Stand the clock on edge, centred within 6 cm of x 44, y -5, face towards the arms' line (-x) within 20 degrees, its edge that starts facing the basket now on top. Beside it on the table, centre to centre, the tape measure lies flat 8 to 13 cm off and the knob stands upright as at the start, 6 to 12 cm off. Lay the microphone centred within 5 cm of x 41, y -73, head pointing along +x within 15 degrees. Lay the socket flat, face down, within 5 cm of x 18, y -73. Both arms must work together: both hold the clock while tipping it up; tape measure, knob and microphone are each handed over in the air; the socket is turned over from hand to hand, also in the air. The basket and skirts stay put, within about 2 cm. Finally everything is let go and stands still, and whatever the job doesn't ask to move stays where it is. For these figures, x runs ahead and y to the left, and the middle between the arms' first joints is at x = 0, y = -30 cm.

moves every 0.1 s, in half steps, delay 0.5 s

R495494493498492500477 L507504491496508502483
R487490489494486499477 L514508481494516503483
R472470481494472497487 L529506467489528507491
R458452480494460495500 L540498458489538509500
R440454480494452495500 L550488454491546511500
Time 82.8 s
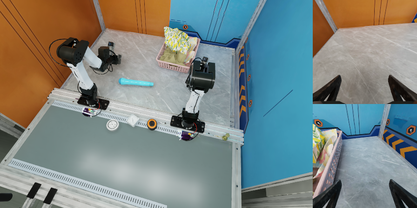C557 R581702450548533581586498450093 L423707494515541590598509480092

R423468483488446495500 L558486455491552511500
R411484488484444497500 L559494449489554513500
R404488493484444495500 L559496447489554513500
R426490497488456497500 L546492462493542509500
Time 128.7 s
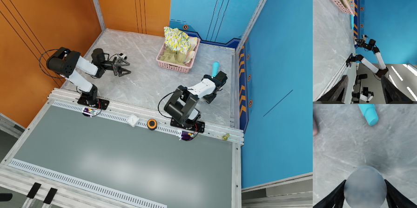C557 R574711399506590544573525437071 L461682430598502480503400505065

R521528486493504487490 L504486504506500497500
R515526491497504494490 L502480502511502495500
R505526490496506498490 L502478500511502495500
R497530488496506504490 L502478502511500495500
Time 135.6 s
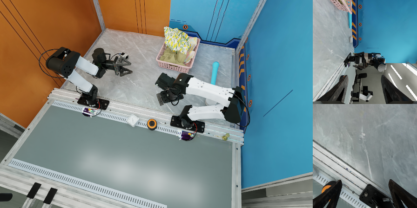C557 R513699386483593534592503539091 L463679429598500479501400503065

R432486480513488511500
R428486473513486513500
R417486462515480513500
R430486473513486513500
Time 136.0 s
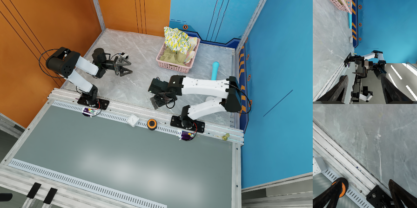C557 R504699381478592533586502550091 L463679429598500479501400503065

R428486471513486513500
R425486467515484513500
R414488456515480513500
R429490467513484513500
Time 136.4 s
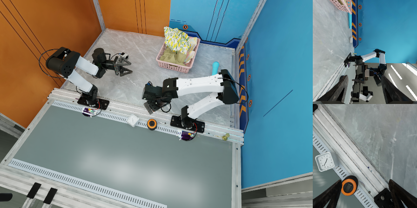C557 R494699375473590533579502561091 L463679429598500479501400503065

R434496474513488513500
R440502476511488511500
R440506474511486511500
R446506479511486511500
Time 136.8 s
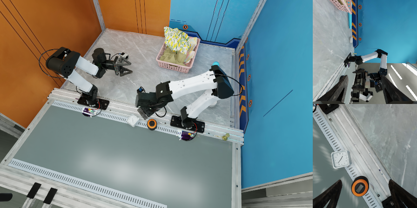C557 R484699368467589533571500571091 L463679429598500479501400503065

R459506486509490509500
R471510493507494507500
R480514498506496505500
R486514501506496505500
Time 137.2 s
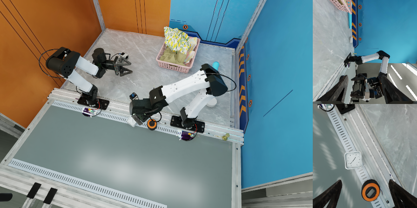C557 R477701363464587533565499576091 L463679429598500479501400503065

R492520501504496502500
R498520502
R500520502
R500516502
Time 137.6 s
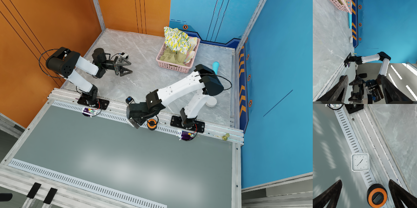C557 R473702361461586532562499578091 L463679429598500479501400503065

R496518500
R492520495500496500500
R492520495
R496516498
